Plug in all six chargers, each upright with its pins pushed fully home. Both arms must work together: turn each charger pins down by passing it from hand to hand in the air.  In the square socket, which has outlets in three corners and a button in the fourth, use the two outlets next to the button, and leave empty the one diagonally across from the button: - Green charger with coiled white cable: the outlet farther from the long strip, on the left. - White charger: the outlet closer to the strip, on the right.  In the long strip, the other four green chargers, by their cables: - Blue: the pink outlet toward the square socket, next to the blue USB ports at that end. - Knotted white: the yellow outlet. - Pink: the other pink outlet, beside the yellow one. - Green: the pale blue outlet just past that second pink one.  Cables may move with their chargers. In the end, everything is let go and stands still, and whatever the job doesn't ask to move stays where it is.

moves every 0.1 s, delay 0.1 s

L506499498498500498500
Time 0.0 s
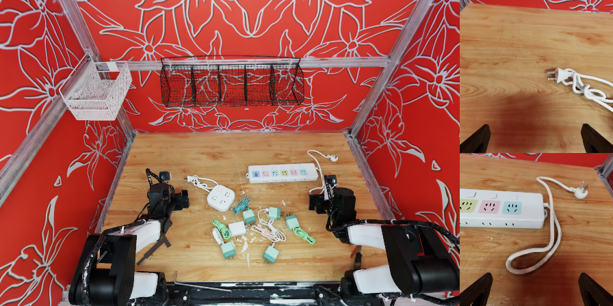C549 R588705370505554584600492500094 L439701372498558582600496505094

L511497497496501497500
L526493493491502493495
L539486491487502489495
L552481488482501486492
L557486482477499486495
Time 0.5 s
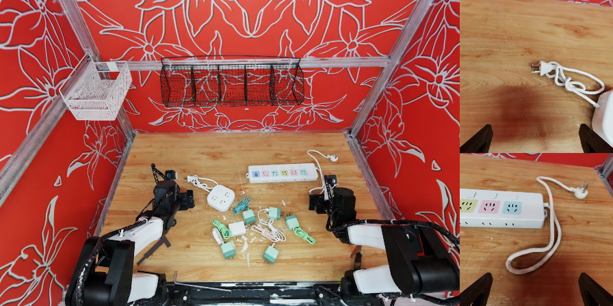C549 R588705370505554584600492500094 L449699370506565576599489501089

L559494475471497488492
L558501469467495490494
L556508467464492494492
L556510465463490497495
L556511465464489501492
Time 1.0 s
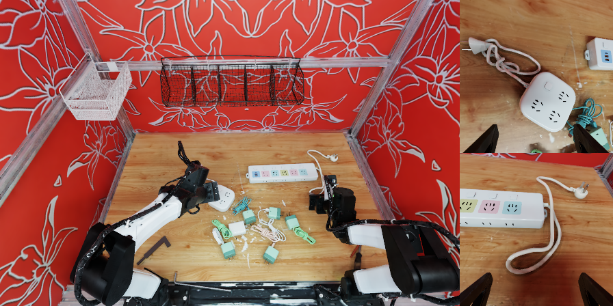C549 R588705370505554584600492500094 L477693365520582554597474503076

L555511464465488505494
L552513463467488508492
L550515463468487511495
L542515464471488514493
L536514465474488516495
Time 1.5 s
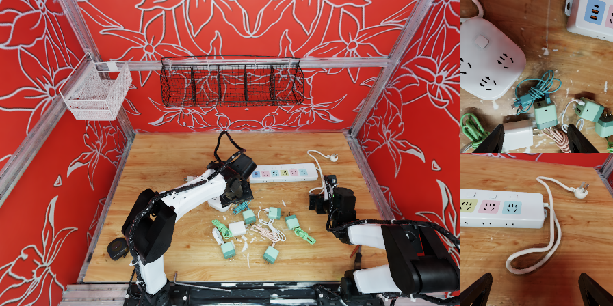C549 R588705370505554584600492500094 L506695357515596523596480519064

L520511469480490515500
L507508473484491514500
L492506477488493512500
L487504483491495510500
L485504486493497508500
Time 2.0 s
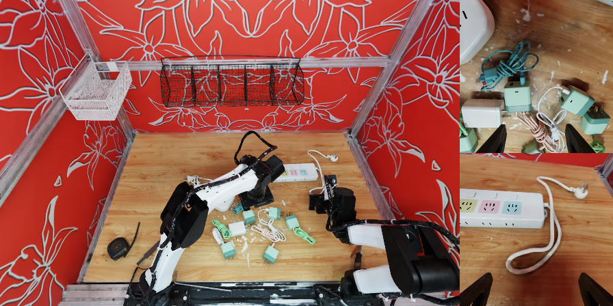C549 R588705370505554584600492500094 L519698352506599508595492529061

L488503489494498507500
L490503490495499506500
L490503491495499506500
L491503492495500505500
L493503494496500504500
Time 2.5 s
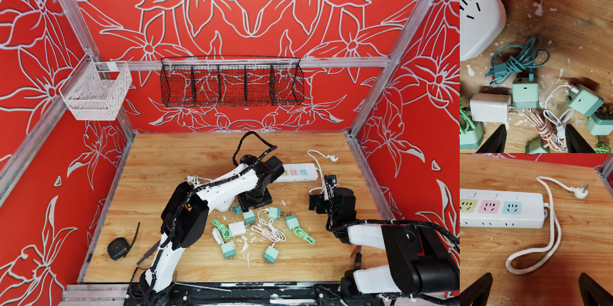C549 R588705370505554584600492500094 L517698350502600505595497531061

L496502496498500503500
L498500498
hold
hold
hold
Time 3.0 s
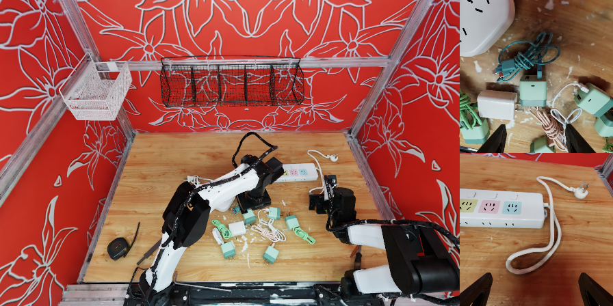C549 R588705370505554584600492500094 L516699349498600502595501531061

hold
L500505500
L500509499
L499520497
L498531495
L498535496
L501534499502500498500
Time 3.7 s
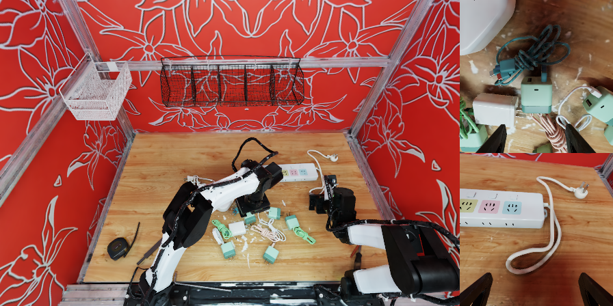C549 R588705370505554584600492500094 L515705347497600501595503531061

L503529503503500497500
L504526504503500497500
L504520504502500498500
L502517503
L501517502
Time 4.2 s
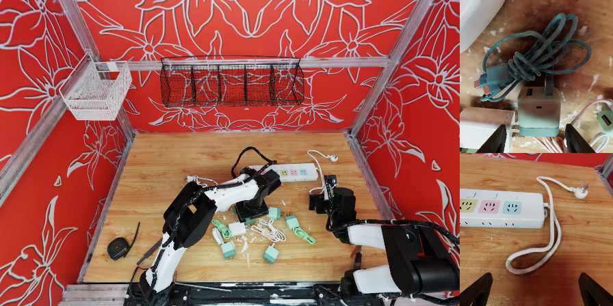C549 R588705370505554584600492500094 L514712346498600502595502531061

L501517501
L501517501
L501517501
L501517501
L501517501
L501517501
L501517501
L501517501
L501517501
L501517501
L501517501
L501517501
L501517501501500499460
L501517501501500499460
L503517501501500498460
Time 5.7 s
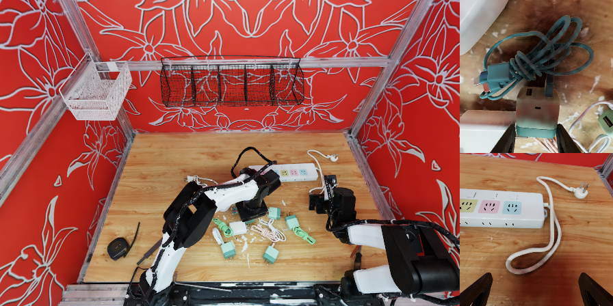C549 R588705370505554584600492500094 L514712347497600502595502531040

L502516501501501498462
L502516501500500498462
L502516501500500498462
L502516501
L502516501
L502516501
L502516501
L502516501
L502516501
L502516501
L502517501
L502517501
L502516501
L502516501
L502516501
L502516501
R496497497500496498500 L502511501
R493494495500493497500 L502505501
R484487488500483492495 L502492499500505497490
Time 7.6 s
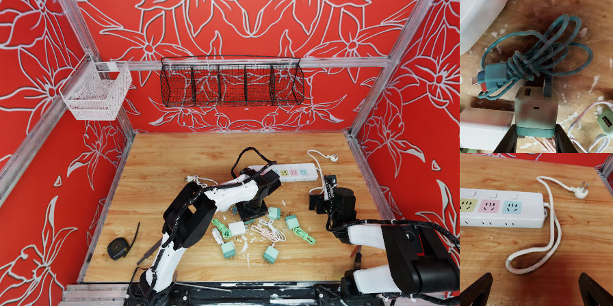C549 R588705369504554584600491500094 L514712347497600503595502531038

R475480481501473488495 L502479497500509496490
R465477474501464484493 L502469491501521492490
R459480469501458481495 L502460484501531488490
R455485465501455479493 L498461476501542486495
R454487463502453479495 L498463472501550484500
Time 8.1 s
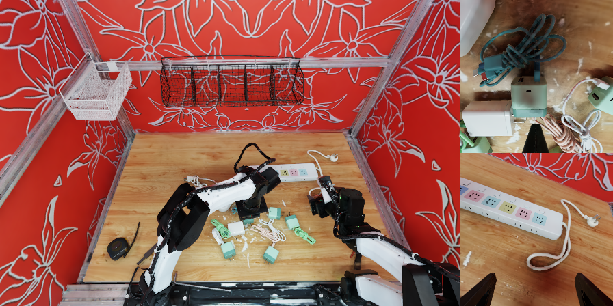C549 R580694363485549586592475531085 L514705344504600502599496514000

R453485463505452479493 L500466472502555482500
R500500500500500500495 L500500500500500500500
R500500500500500500500 L500500500500500500500
R504501503500504502500 L500505503500495502500
R498498498 L497499499
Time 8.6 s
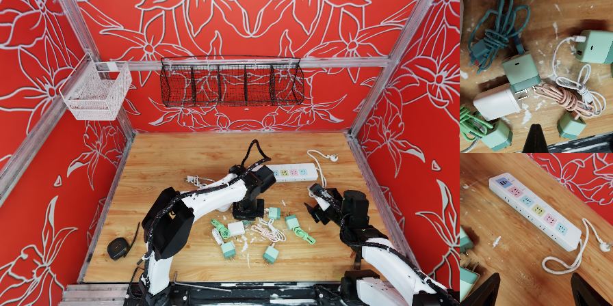C549 R573692358470552580577463552078 L514699339512599498598488486000

R498496499 L498497499
R498498499 L498497499
R499499499 L498497499
R499499499 L498497499
R498499499 L497494498503505500500
R498498499 L497491497505509502500
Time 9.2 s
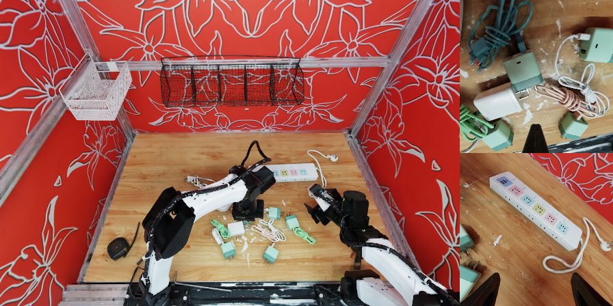C549 R573692357470551580577463552078 L513700339511599498598489486000

R493499499497499502500 L495482493509520506500
R489500499493499504500 L492476489512529510500
R475503497482501508500 L489469487515538514500
R464504497473502511500 L487463488517543515500
R455505497464506512495 L485460490519546517500
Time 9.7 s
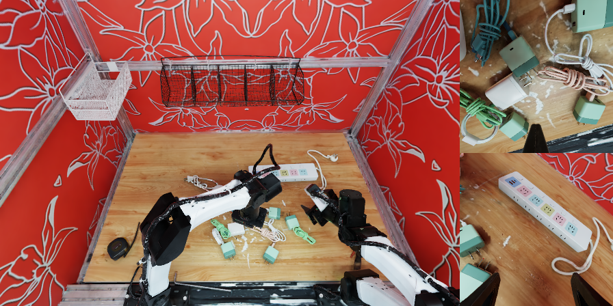C549 R568692357465556575576470558078 L512695333501600505590501457000

R454511494457510510495 L483460490520547518500
R453517489453514506494 L483460491520547519500
R454519485451517502500 L483461492520547520500
R456520482451519496495 L482462492521547521500
R458520481452520492500 L481464492521547521500
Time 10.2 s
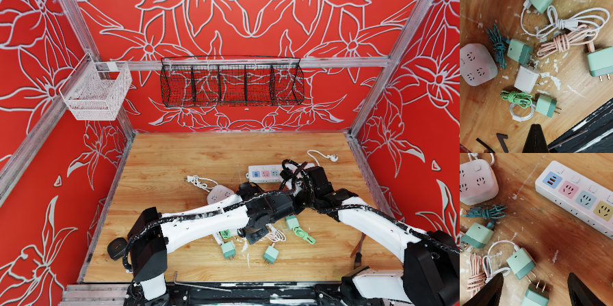C549 R544693357460581543580507560070 L508681325493595529548529417000

R461519480455521486500 L481466492521547522500
R464518477457521482500 L482466493521547522500
R467516476461521477495 L485466493521546522500
R471515474464520474495 L486465493522546521500
R480514473469518472495 L487465493522545521500
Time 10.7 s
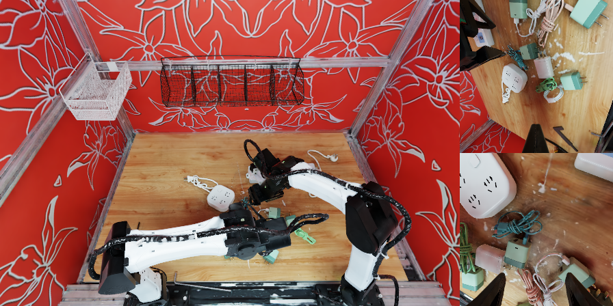C549 R521697357475597507590520537064 L503669318499585553484552416000

R487512472473516472500 L488465492522545520500
R500509473478513475500 L490466492522545520500
R508506475483510478500 L491467492522544520500
R517504477487507482500 L493469492521541519500
R519502481490505486500 L496470493520538517500
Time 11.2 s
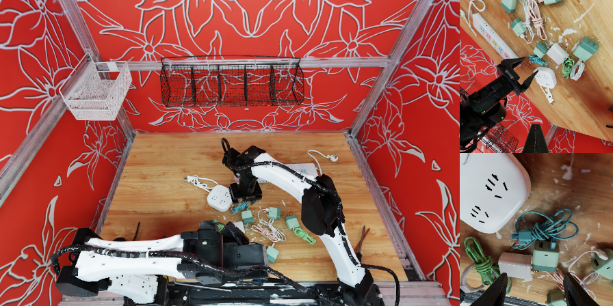C549 R509700355493599487597509521061 L498657311518573566432557455000

R518503484492503488500 L499477496516530513500
R514503487494501490500 L501483498513522510500
R512503490495501491500 L504490501509513506500
R511504490495501492500 L506494502507506503500
R510504491495500493500 L507496503505502500500
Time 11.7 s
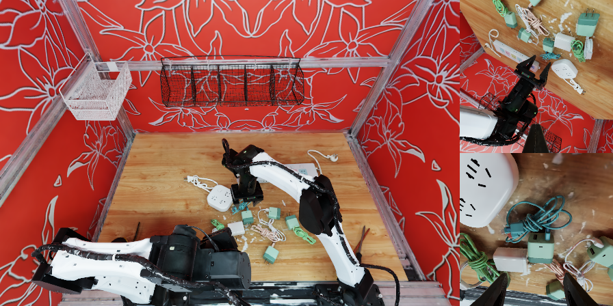C549 R511700353499599484598504518061 L495650308530568567414550489000

R508503491496500494500 L507496503504500498500
R505500494498500497500 L506497503503500498500
R503499497 L507497503503499498500
L506498502502499498500
L504498502
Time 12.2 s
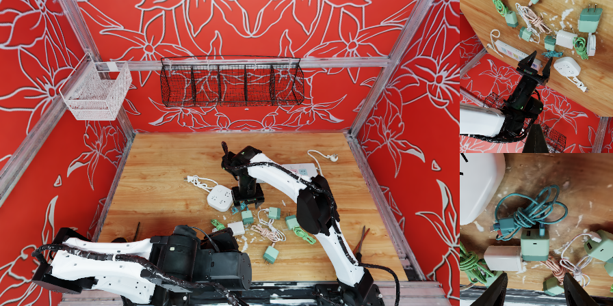C549 R513701351504598480598500518061 L496649308531566568413549492000

L503499501
hold
hold
hold
hold
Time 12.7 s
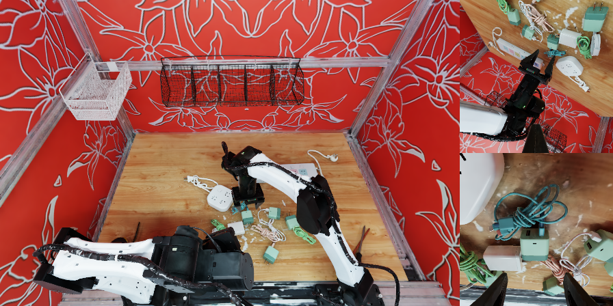C549 R513701351504598480598500518061 L497649309532565569414550492000

R500498501
R499498501
R499497501
R499497501
R499497501
R499501501500499500500
R499505501
R498514501498499499500
R498523501497499498500
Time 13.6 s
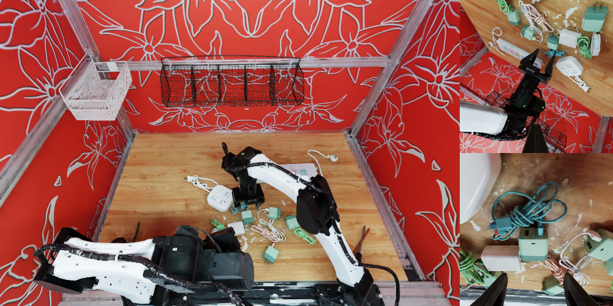C549 R513701351504598480598499518061 L497649309532565569414550492000

R499530500496499497500
R499538498496499497500
R501540496496499497500
R500537496496499498500
R498529498497499499500
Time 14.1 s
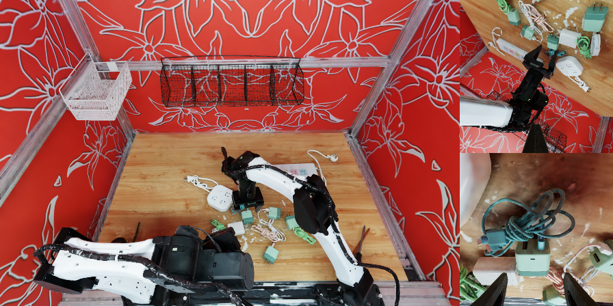C549 R513708350505598479598498518061 L497649309532565569414550492000

R497525499
R498521498
R499518497497499498500
R500517496497499498500
R501516495497499498500
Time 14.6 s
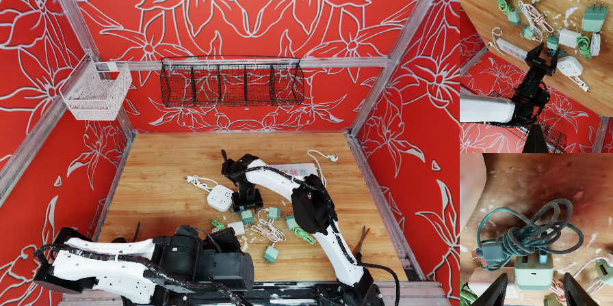C549 R513711351505598479598499518061 L497649309531565569414550492000

R501516495496499498500
R500514496497499498500
R499512497497499498500
R499508497
R498502498
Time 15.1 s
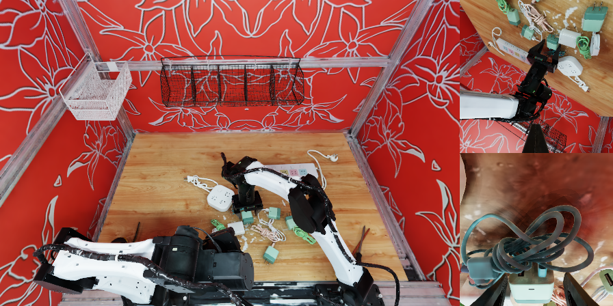C549 R513715350507597477598497518061 L497649309531565569414550492000

R498498499
R498497500
R499497501
R499497501
R500498500
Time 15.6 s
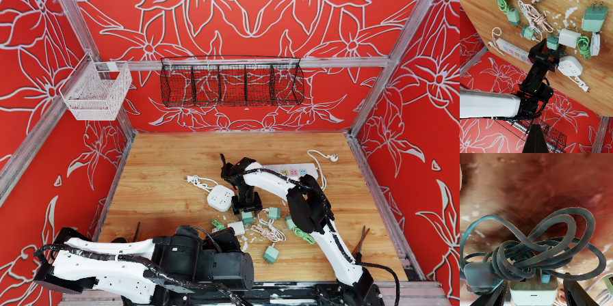C549 R513715350507597477598498519061 L497649309531565569414550492000

hold
hold
hold
R501499500500500500460
R500499500500500500460
R500500500500500500460
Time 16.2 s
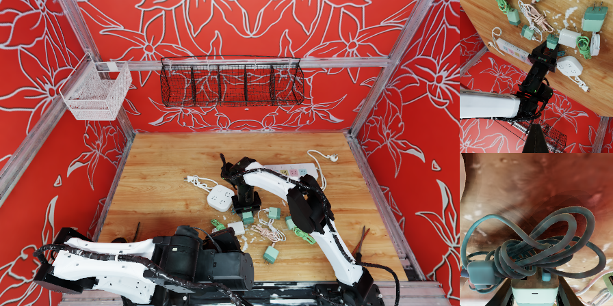C549 R513715350507597477598498519042 L497649309531565569414550492000

R500500500500500500460
R500499500500500500460
R500500500500500500460
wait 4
R500494500 L502504504500500500514
R500489500 L505508509499500500513
R500477499499502502490 L511516517499500500539
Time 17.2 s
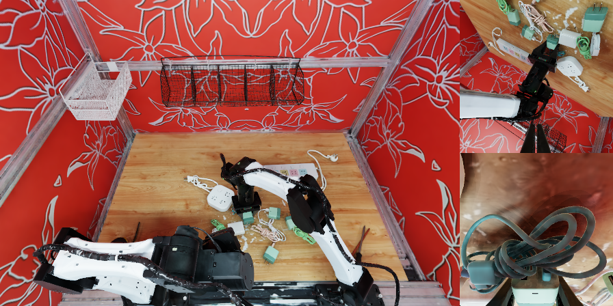C549 R513715350507597476598498519041 L497649309532565569414550492007

R499466497498503504490 L515525524499500501530
R498457491494510510490 L516525522500502501529
R498449486491516516490 L517520517500503500515
R496444480488524523490 L515512508500504499508
R497444476484530528490 L511507504500503499500
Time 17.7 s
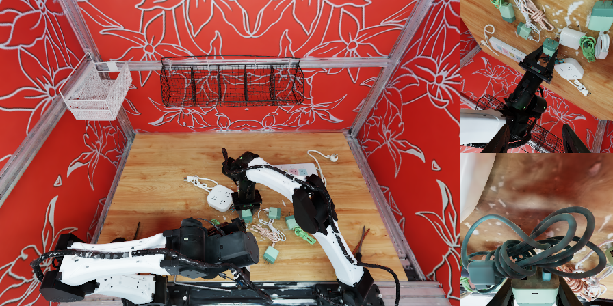C549 R511705347497595470599507512041 L500656317529567569414549488055

R493448476482533531490 L507505501
R486451477482534534490 L503505501
R481451480482534535490 L502506501
R478449482483534537490 L501506501
R477448486484532536490 L501505501
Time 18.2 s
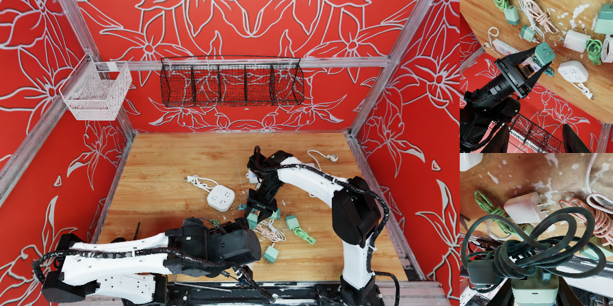C549 R513689334455580460589534468041 L502657317531566568414550490055

R478448489485531536490 L500503501
R479450495487527533490
R481453498489524531490
R483458505493518526490
R485464507496513521490
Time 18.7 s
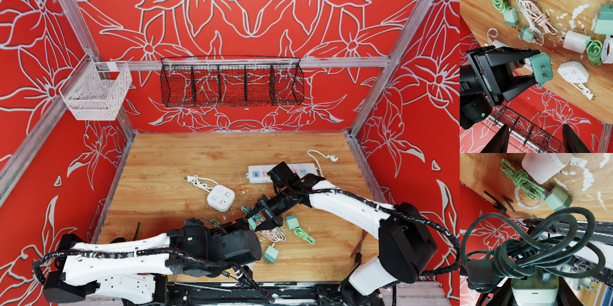C549 R510678326421555471557546432041 L502658317531566568414550490055

R487470509499507516490
R490476508502504513490
R494480506503502510490
R496483504504500509490
R497483503504500508490
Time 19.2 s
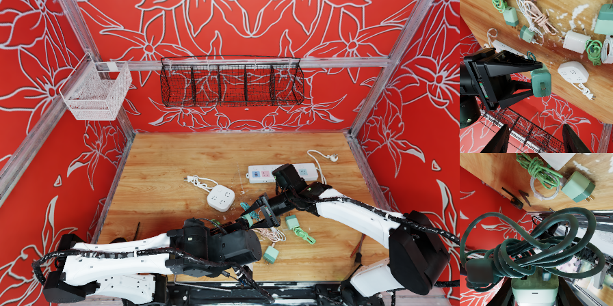C549 R508674328414546477545547424041 L502658317531566568414550490055

R497484503505499508490
R497486502505499507490
R497490502504499505490
R498495503503500503490
R499498502
